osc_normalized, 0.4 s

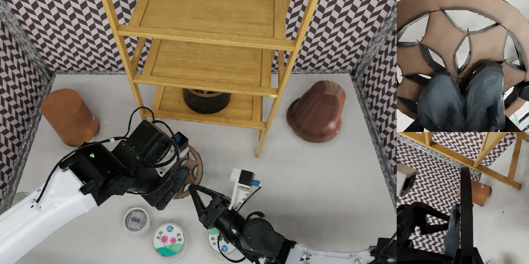R 225 9 191, 71 71 -3, 28 -32 -91, 9. L 239 81 197, 26 -27 -93, -68 -73 2, 73. Camera 2 -8 830, 51 1 -86, 1 -100 -1

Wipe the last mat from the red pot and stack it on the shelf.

[-0.030, 0.023, -0.011, -0.002, 0.002, 0.004, 1.00, 0.176, -0.159, 0.093, 0.002, -0.011, -0.003, 0.32]
